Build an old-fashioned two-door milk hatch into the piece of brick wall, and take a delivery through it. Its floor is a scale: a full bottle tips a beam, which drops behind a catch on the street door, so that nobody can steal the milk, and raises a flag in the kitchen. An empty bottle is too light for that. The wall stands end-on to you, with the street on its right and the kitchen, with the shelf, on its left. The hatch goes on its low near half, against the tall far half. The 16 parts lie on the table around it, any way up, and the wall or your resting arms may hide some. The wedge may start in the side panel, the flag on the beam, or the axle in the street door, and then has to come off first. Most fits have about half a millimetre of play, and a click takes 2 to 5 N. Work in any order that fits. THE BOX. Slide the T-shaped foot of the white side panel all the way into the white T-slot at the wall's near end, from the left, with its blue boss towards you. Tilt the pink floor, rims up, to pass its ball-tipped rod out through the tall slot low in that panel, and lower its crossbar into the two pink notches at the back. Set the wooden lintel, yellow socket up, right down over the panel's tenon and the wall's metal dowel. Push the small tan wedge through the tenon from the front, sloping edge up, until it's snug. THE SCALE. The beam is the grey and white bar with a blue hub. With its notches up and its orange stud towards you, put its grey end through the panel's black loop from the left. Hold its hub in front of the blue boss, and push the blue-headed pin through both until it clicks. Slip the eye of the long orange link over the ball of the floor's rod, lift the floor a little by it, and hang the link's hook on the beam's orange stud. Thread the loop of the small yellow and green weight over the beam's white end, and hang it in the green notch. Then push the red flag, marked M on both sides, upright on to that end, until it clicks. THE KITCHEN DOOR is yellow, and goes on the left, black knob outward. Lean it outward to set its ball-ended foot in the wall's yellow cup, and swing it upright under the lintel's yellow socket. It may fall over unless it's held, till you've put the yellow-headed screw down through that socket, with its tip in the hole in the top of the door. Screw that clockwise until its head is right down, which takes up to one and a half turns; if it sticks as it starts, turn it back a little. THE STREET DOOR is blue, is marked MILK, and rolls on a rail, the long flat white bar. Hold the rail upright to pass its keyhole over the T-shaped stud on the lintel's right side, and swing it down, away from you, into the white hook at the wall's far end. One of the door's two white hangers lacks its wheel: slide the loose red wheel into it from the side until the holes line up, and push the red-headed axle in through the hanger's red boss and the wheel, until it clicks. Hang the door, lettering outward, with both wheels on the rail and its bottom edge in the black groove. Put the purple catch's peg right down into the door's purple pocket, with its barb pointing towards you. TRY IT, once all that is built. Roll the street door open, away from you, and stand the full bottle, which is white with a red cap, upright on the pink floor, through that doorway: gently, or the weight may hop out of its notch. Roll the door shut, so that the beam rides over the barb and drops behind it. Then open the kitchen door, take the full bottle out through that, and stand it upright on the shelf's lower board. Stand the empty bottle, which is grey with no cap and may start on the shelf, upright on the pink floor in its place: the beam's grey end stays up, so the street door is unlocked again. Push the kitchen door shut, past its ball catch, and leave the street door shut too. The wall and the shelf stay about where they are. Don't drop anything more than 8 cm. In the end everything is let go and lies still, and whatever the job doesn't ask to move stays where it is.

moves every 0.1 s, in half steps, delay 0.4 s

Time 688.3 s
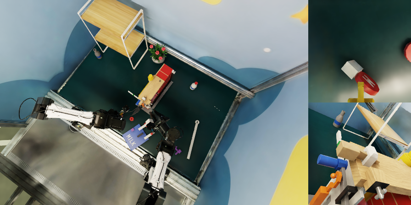C578 R497703280443512582566447553019 L444733279519593533561515422020

L538432578545488443490
L535428577545488443490
L537422576545486443490
L535418575543486442490
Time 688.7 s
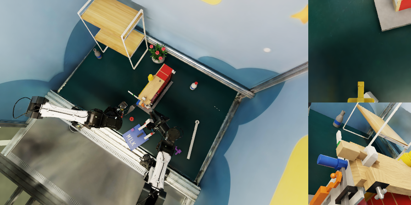C578 R497703280443512582566447553019 L446728287535580549567516427019

L532416572543486442490
L524420568540486444490
L519420564538488448490
L515424554531488452490
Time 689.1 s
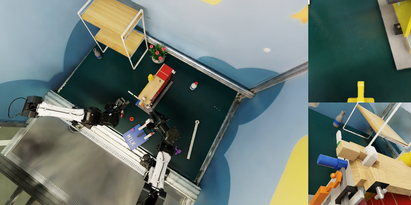C578 R497703280443512582566447553019 L449724297547562563572516432019

L512428549527488457490
L511438540521490463490
L509452537518492469490
L513466532512492478490
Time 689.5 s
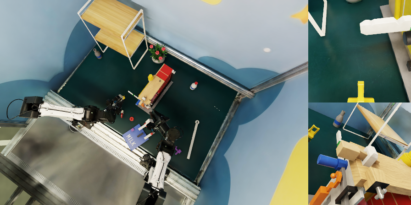C578 R497703280443512582566447553019 L450721304553544573575516436019

L515472528508492483490
L516470525505494482490
L518468524505494482490
L521464522504496481490
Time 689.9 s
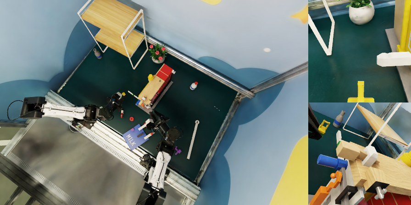C578 R497703280443512582566447553019 L452717310555530578578513439020

L526464522503496482490
L523460518503496482490
L519458514502498480490
L514460510503498482490
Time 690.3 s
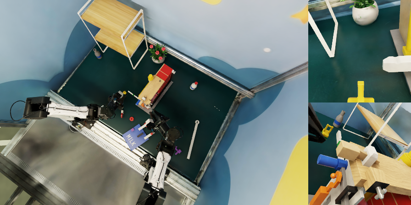C578 R497703280443512582566447553019 L453719312553529579579516441020

L511464510503498482490
L509464511503498482490
L509462511503498482490
L508466509501498483490
